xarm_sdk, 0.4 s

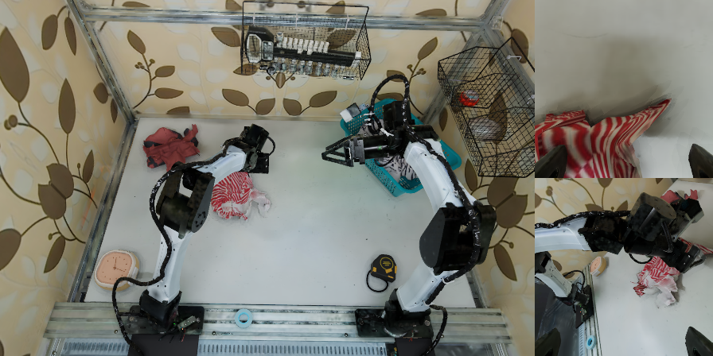R 367 -118 286, 8 95 -32, 70 -28 -66, 94. L 494 107 44, 48 4 -87, 2 -100 -4, 93. Camera -159 46 961, 55 -1 -84, 1 -100 1
right.set_servo_cartesian([367.0, -118.2, 285.9, -115.7, -43.1, 13.3])
right.set_gripper_position(847)
left.set_servo_cartesian([494.5, 107.2, 44.5, -177.4, -29.0, -0.3])
left.set_gripper_position(838)

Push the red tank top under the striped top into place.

right.set_servo_cartesian([367.0, -118.3, 286.0, -115.7, -43.2, 13.3])
left.set_servo_cartesian([485.5, 112.9, 7.7, -176.1, -26.4, -1.1])
left.set_gripper_position(311)
